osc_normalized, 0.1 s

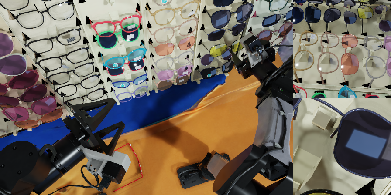R 328 -419 239, 96 7 -27, 19 -87 45, 61. L 179 10 373, 44 -89 -16, -39 -3 -92, 80. Camera 47 -21 801, 34 -10 -94, -28 -96 0

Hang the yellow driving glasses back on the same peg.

[0.011, 0.004, -0.007, -0.002, -0.002, 0.012, -0.18, 0.000, 0.000, 0.000, 0.000, 0.000, 0.000, -0.75]
